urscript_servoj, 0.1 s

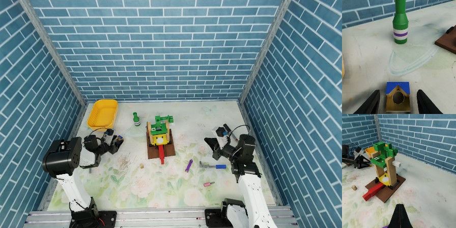R joints -10 50 32 -7 -53 -20, 282 -221 227, 68 68 -27, 71 -71 -2, 0. L joints 9 114 34 50 39 21, 417 264 26, 76 -52 -40, -57 -82 -1, 53. Camera -126 -45 914, 64 -1 -77, -2 -100 0
servoj([-0.1759, 0.8765, 0.5561, -0.1238, -0.9176, -0.3509]) # right
rq_move(255) # right
servoj([0.1616, 1.9975, 0.5974, 0.8645, 0.6844, 0.3714]) # left
rq_move(109) # left

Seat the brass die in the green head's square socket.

servoj([0.1592, 2.0000, 0.6002, 0.8736, 0.6787, 0.3632]) # left
rq_move(106) # left
